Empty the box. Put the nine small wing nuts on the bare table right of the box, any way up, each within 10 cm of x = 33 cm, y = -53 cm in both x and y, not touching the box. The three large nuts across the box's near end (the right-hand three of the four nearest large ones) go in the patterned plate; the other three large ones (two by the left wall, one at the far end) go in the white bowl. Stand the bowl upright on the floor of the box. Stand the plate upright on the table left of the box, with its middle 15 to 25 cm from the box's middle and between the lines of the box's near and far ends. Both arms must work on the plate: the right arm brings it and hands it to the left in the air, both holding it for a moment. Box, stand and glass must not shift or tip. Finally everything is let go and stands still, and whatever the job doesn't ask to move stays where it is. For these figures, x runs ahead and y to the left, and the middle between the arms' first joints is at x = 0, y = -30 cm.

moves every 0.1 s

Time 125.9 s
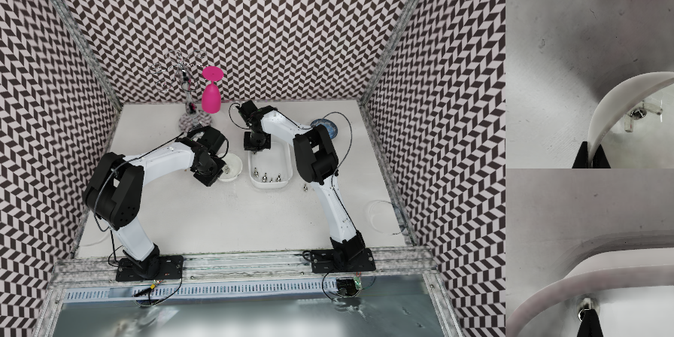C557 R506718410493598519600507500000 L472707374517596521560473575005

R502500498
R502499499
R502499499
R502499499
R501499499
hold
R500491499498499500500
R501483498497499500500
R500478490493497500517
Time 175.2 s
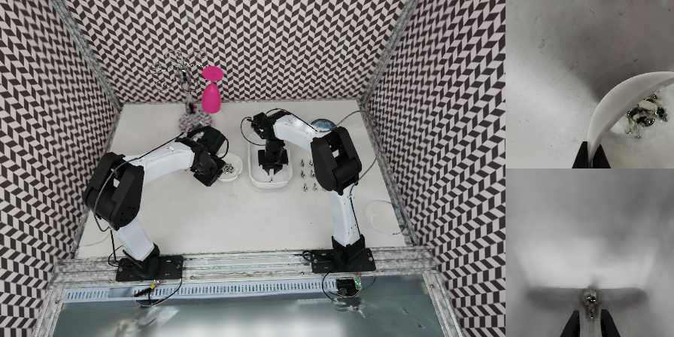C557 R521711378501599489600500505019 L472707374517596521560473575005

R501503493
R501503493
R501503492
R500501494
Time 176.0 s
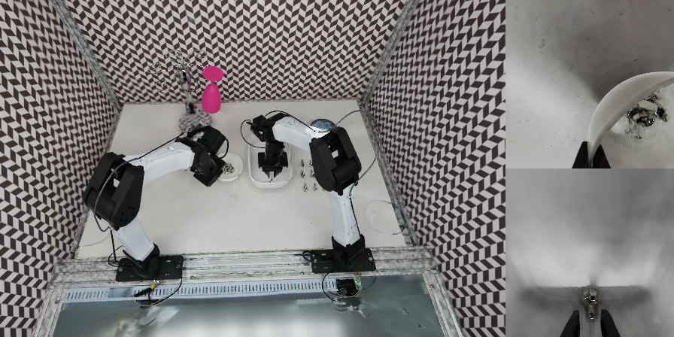C557 R521713376502599487600499504019 L472707374517596521560473575005

R500497501
R500497500
R500497500
R500497500
R500497501
R500497500
R500498500
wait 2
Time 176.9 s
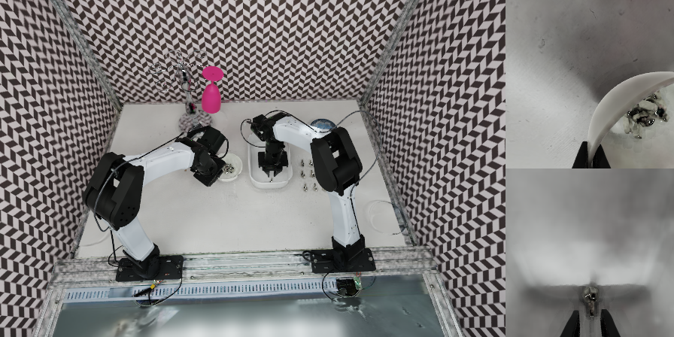C557 R521712376501599487600499504019 L472707374517596521560473575005

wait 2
R500505500
R500509499
R500512500
R499512501
R498512502
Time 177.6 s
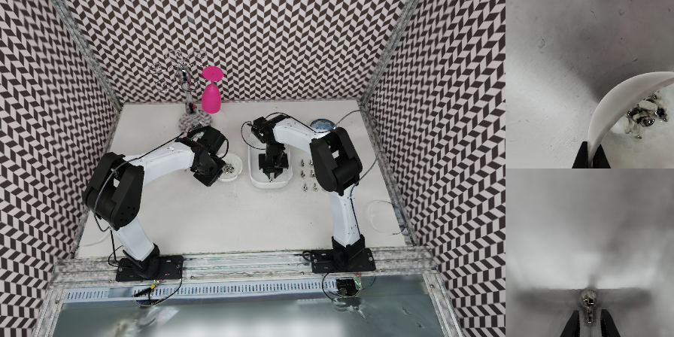C557 R521714376501599487600499504019 L472707374517596521560473575005

R498512502
R499514501
R499513500
R499511500
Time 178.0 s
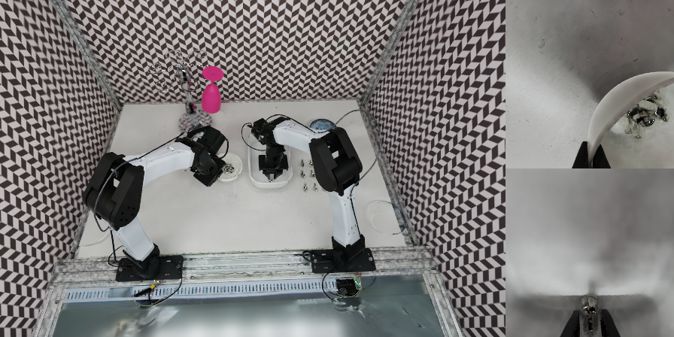C557 R521716376501599488600500504019 L472707374517596521560473575005

R499509501
R499508501
R499508500
R499508500
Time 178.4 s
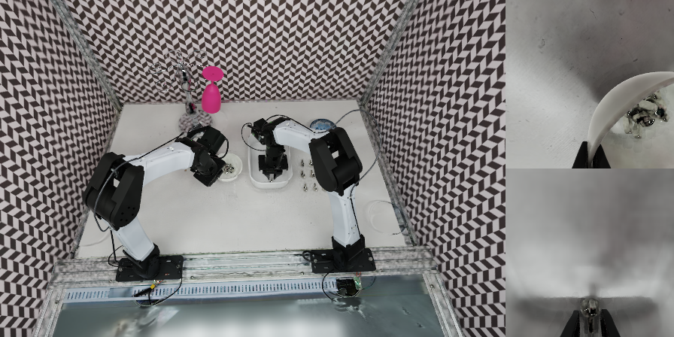C557 R521716376500599489600500504019 L472707374517596521560473575005

R499508499
R500507499498499499481
R500506499498500499481
R500503500499500500494
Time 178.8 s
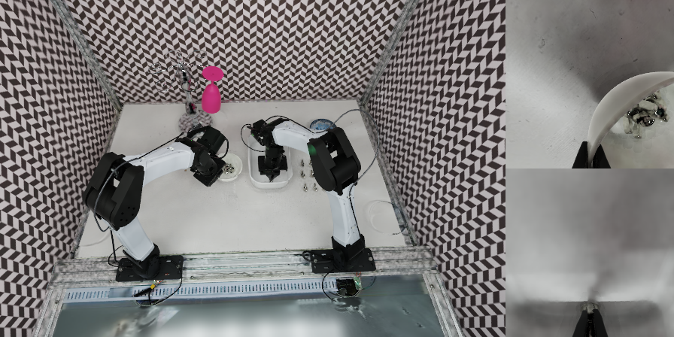C557 R521717376501599488600500504005 L472707374517596521560473575005

R500502500
R500502500
R501502500
R501502500
R501502500
R501502500
R501502500
R501502500
R501502500
R501502500
R501502500
R501502500
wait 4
R500493503500499500496
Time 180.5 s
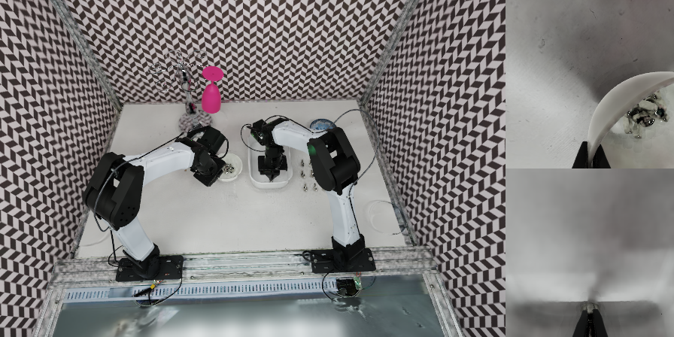C557 R521717376501599487600499504005 L472707374517596521560473575005

R500484507500498499496
R500470512501492499496
R499457516503486500496
R502459511503488500496
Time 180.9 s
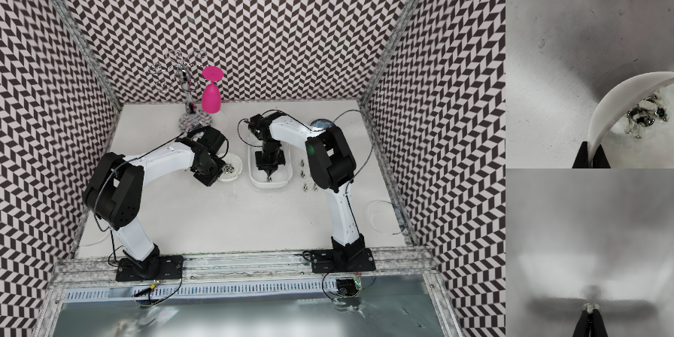C557 R518713380501599488599500511005 L472707374517596521560473575005

R507455510503486498496
R511454509502484496496
R510456509502485497496
R518459513503483497496
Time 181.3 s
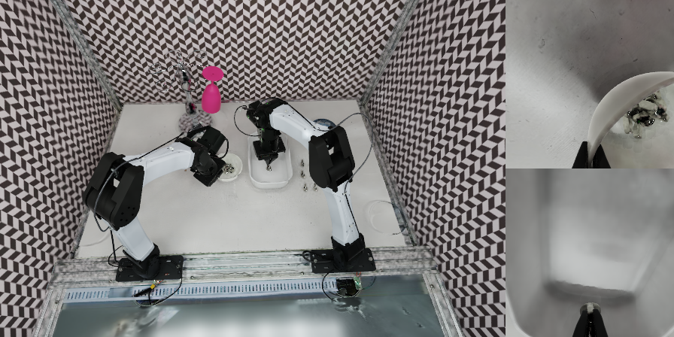C557 R517704385502600492597500523005 L472707374517596521560473575005

R529464515502481496496
R528471513502484496496
R532477515503484496496 L500485500
R534482515503482496496 L500470500
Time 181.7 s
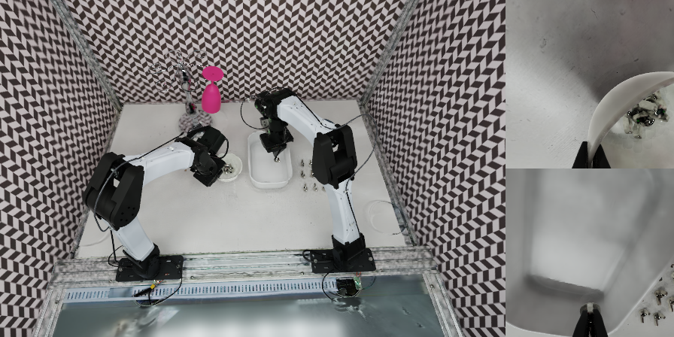C557 R525698391505600494592498539005 L472706373516597520560474576005

R531484515503483497496 L501464500
R531484518504483498496 L501455501
R531484519505483498496 L499452498
R530484520505482498496 L498451496
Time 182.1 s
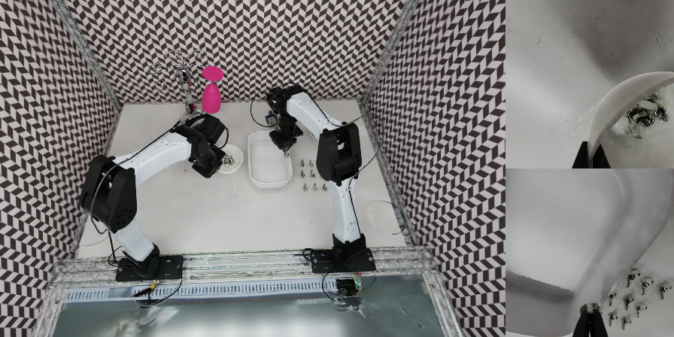C557 R534698396508600495586496552005 L473694376517596522560472575005

R531484524506481498496 L510457499
R532484527507480499496 L522465501
R530484525507481499496 L527476502
R529483524507481499496 L532493504496499502495
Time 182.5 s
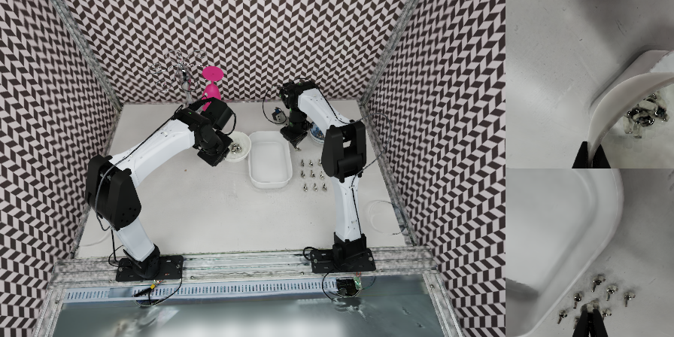C557 R544698403509600498576495564005 L481681378520595524561469573005

R528483525507481499496 L532504505496497504495
R527483525507481499496 L535506508497497503495
R529484525507482499496 L538504510498497502495
R530484525507482499496 L538501512499497502495
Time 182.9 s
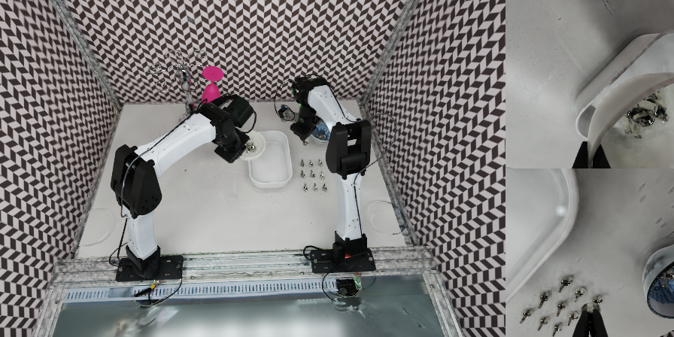C557 R553699410509600502565493575005 L494682381519596521561472574005

R529483525507482499496 L537500513500497502495
R529483525508481499496 L537506512499497502495
R529483525507480498496 L536511510499497503495
R528483524507481498496 L533515509498497503495
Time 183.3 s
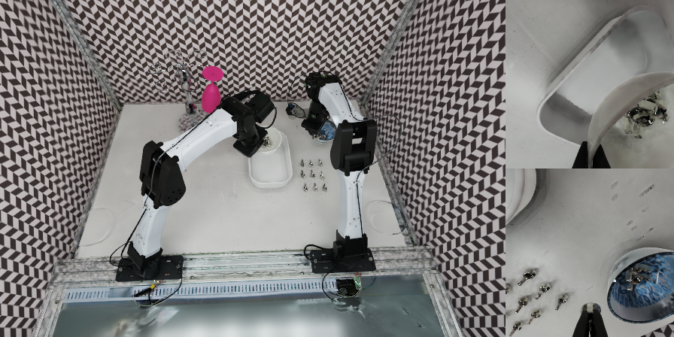C557 R562699417508599507552490585005 L508683387519596522561471574005

R527485525507481499496 L520528505498497503495
R527488522506482499496 L508538501499497503495
R526489522506482499496 L500544500499497503495
R519497520507482499496 L500542503
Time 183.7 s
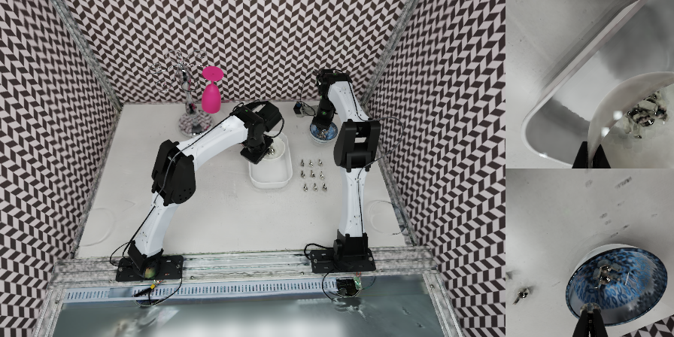C557 R572701424509599511539487591005 L510695386515597518561477576005

R511502516507483500496 L505531506503498499495
R505504513506484500496 L506525507504499498495
R502502513506486500496 L505521507504499498495
R502495512507490501496 L504515505503499499495
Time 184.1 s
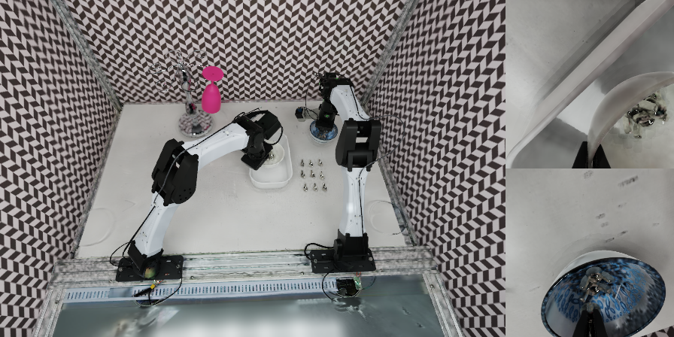C557 R574706427507599514525485596005 L511703386516597519561475575005

R502496509506493501496 L503513505
R502497506505496501496 L502511504
R501495506505497501496 L500514503
R500494506505497501496 L499516501
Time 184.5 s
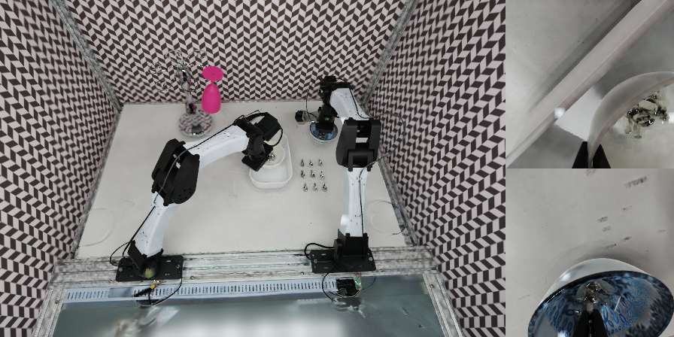C557 R574710428507599515521484596005 L512705387518596520560473575005

R500493507505497501496 L499515501
R501493506504497501496 L499516502
R501494506504498501496 L499516501
R501493504503499501496 L499514501
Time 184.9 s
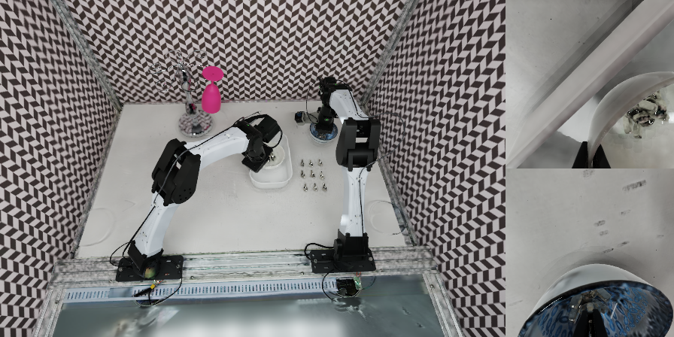C557 R574711429506598517519483597005 L512707387518596521560472575005

R501492503503499501496 L498512501
R501489502503499501496 L498511501
R501488502503500501496 L498510501
R501487501 L497510500
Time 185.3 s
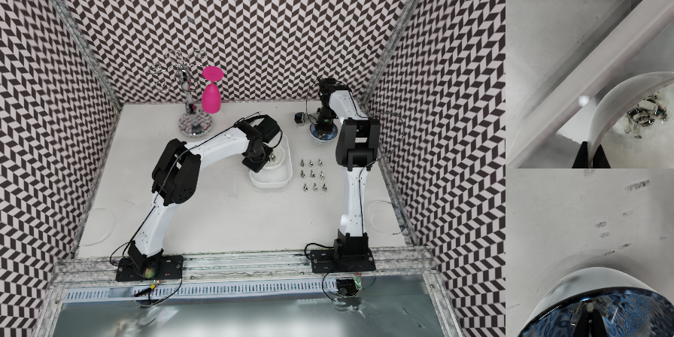C557 R574712430506598517518483597005 L512708388518596521560472575006

R501487502503500501496 L497510500
R501487502503500501514 L498509500
R500487502503500501509 L499506500
R500488501502500500506 L500502500
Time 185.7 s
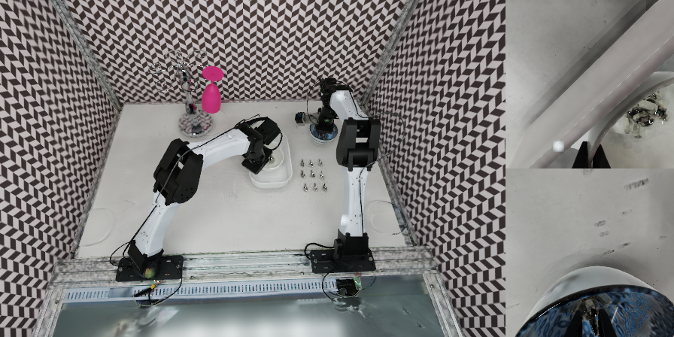C557 R574713430506598517518483597015 L511710387516597521560474575006

R500488501
R499488501
R499489501
R499493500
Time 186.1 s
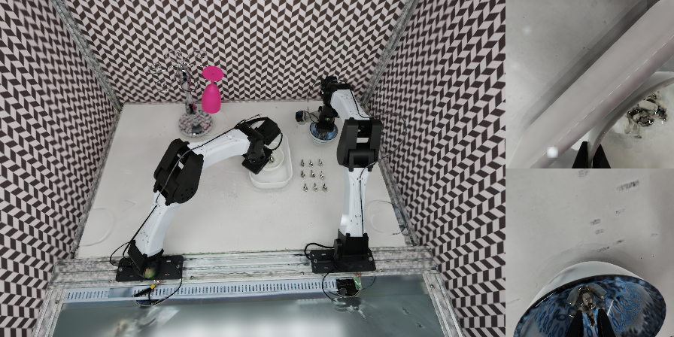C557 R574710430506598518518481596014 L511710388516596521560474575006

R499497500
hold
hold
hold
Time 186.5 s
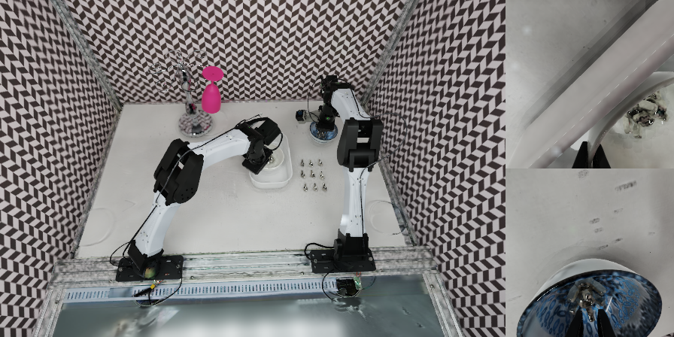C557 R574709430506598519518481596014 L511710387516596521560474575006

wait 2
R501502500
R501502500
R501502500
R500503500
R500503500
R500502500
R500502500
R500503500
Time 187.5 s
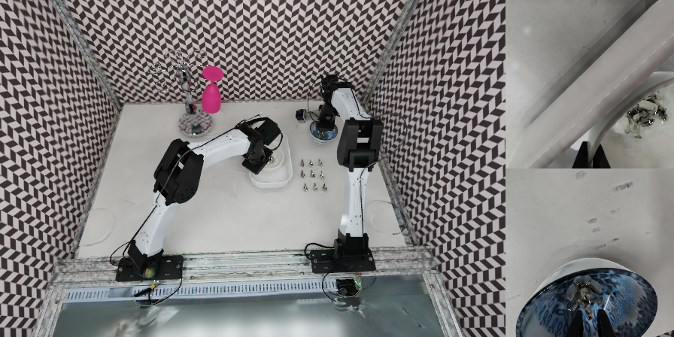C557 R574709430506598519518480596014 L511710387516596521560474575006

R500503499
R501503499
R500493494 L500499500500500500514
R499483489501500500500 L500499500500500500514
R498470482502500500500 L498490498500500500512
R497457477505500499500 L495482495
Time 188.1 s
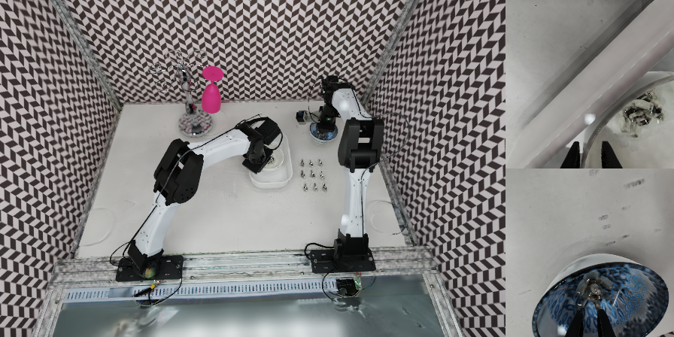C557 R575707427506598517518482597014 L512710388517596522560473575019

R497453474508500499521 L492470492
R497460472508500499521 L491462490
R496474479507500499511 L492466490
R496492488506500499500 L491473490
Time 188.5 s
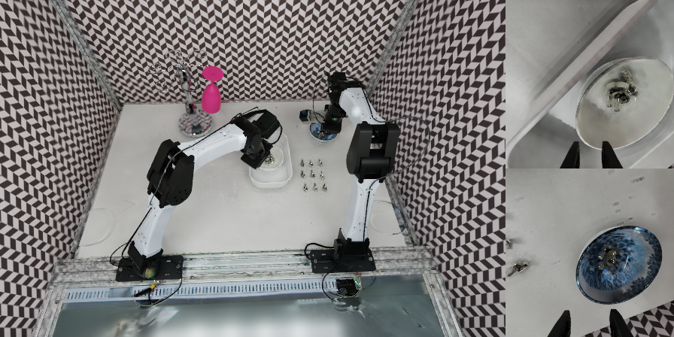C557 R575695417506597522518477596034 L511699387519595524559469574019

R496505495505500499500 L490481489497500503500
R497509496504500499500 L489486489497500503500
R497505499505500500500 L491486490497500503500
R497498501506500500500 L492486492
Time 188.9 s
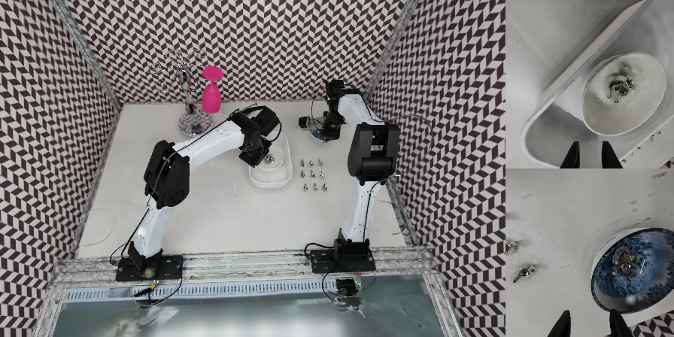C557 R575701414507598521518478596034 L510695385518596523560471575019

R497495502507500500500 L494487493
R497495502506500500500 L493489492
R497497500505500500500 L493489492
R497498500505500500500 L493489492
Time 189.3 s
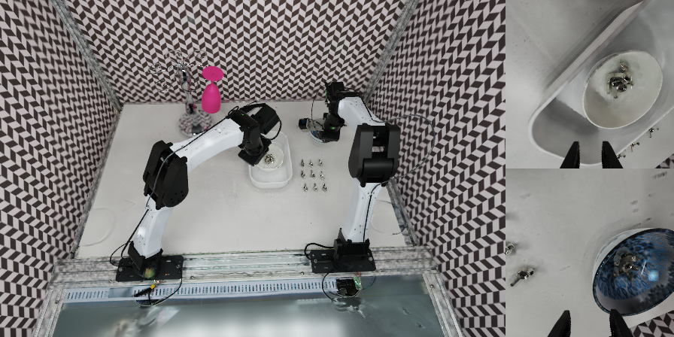C557 R575702414507597523518477596034 L509692385518596522560472575019

R497497500505500500500 L495490494
R497494501505500500500 L495493495
R497491503505500500500 L496496495
R497491503504500500500 L496497495
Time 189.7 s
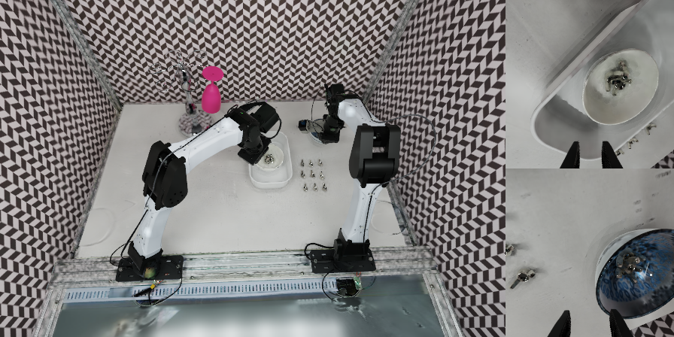C557 R575703413507597523518476595034 L509690384518596522560472575019

R497492502504500500500 L496498495
R497492502504500500500 L497497496
R497493501503500500500 L498497498
R498495501 L499498499
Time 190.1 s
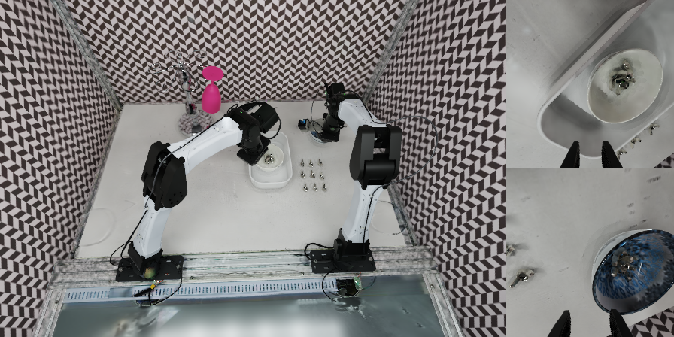C557 R574701414507596526517473595034 L508690383516596521560473575019

hold
hold
hold
R500502499
R501502499
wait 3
R501510503
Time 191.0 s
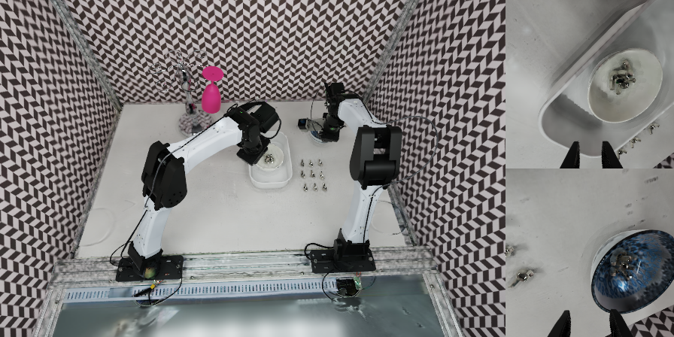C557 R574700414507596527518472594034 L508689383516596521560473575019

R502517506
R502522507
R502525508
R502524505
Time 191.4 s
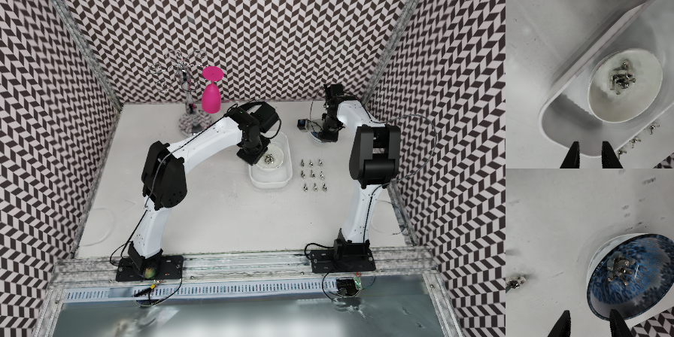C557 R574703416507596528518471594034 L508689383516596521560473575019

R503523504
R503521504
R503521504
R503522503
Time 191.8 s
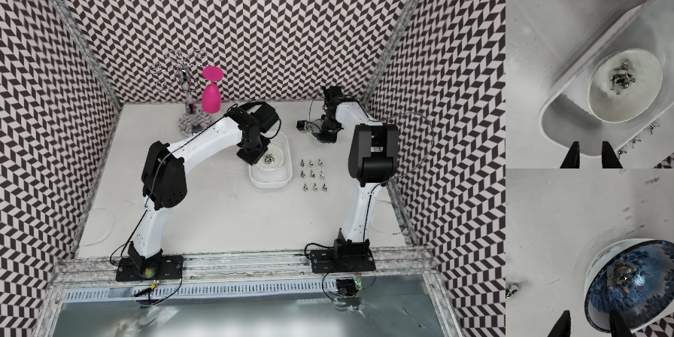C557 R574705417507595529518470594034 L508689383516596521560473575019

R502523502
R503522502
R502519501
R503516500
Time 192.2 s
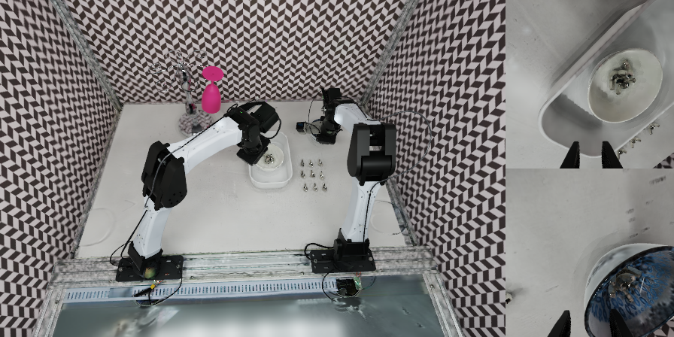C557 R574708418507596529518470594034 L508689383516596521560473575019

R502514499
R502513499
R502514498
R502514498
